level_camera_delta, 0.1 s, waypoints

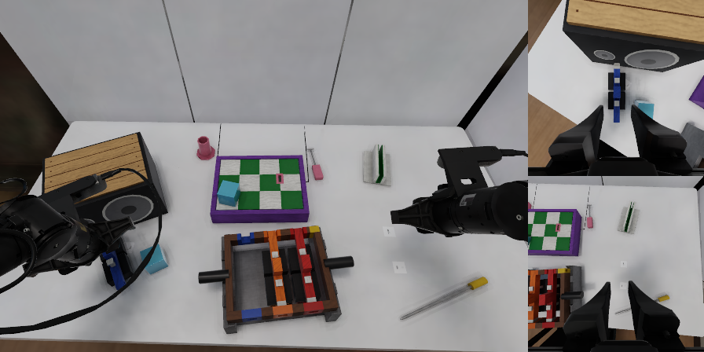R 271 454 261, -3 89 46, 100 0 6, 29. L -310 522 228, -18 94 29, 86 0 52, 45. Camera 637, 0 79 61, 100 0 0

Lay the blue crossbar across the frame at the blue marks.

R500499500499500500501 L493533509500499500499
